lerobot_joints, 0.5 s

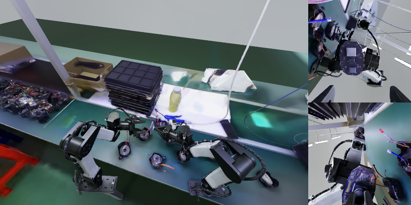R joints 34 90 25 57 -28 92, 282 -20 152, 45 88 -12, -14 -7 -99, 11. L joints -15 100 34 66 74 -113, 284 65 171, 0 -100 -1, 41 0 91, 67. Camera -118 -3 831, 68 1 -73, 4 -100 2
{"right_j1.pos": 34.3, "right_j2.pos": 89.9, "right_j3.pos": 24.9, "right_j4.pos": 57.0, "right_j5.pos": -28.3, "right_j6.pos": 91.6, "right_grip.pos": 12, "left_j1.pos": -15.2, "left_j2.pos": 100.0, "left_j3.pos": 33.7, "left_j4.pos": 65.6, "left_j5.pos": 74.5, "left_j6.pos": -113.5, "left_grip.pos": 71}

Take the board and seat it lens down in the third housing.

{"right_j1.pos": 34.1, "right_j2.pos": 89.0, "right_j3.pos": 24.4, "right_j4.pos": 60.5, "right_j5.pos": -29.0, "right_j6.pos": 93.9, "right_grip.pos": 0, "left_j1.pos": -15.2, "left_j2.pos": 100.0, "left_j3.pos": 33.7, "left_j4.pos": 65.6, "left_j5.pos": 74.5, "left_j6.pos": -113.5, "left_grip.pos": 70}
